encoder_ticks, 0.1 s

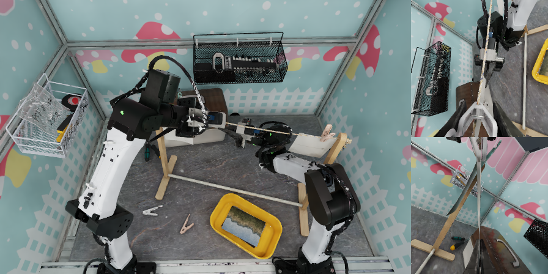R joints 18 106 63 66 -61 -13, 392 -26 322, 17 97 19, 82 -24 52, 2. L joints -33 105 142 -76 22 67, 327 23 438, 40 -71 -58, -78 7 -63, 38. Camera -112 34 930, 61 -1 -79, -1 -100 0
2250,3252,2763,2795,1359,1904,2,1678,3241,3662,1189,2303,2815,38

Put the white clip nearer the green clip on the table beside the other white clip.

2251,3253,2765,2802,1360,1917,0,1678,3229,3663,1193,2305,2814,14
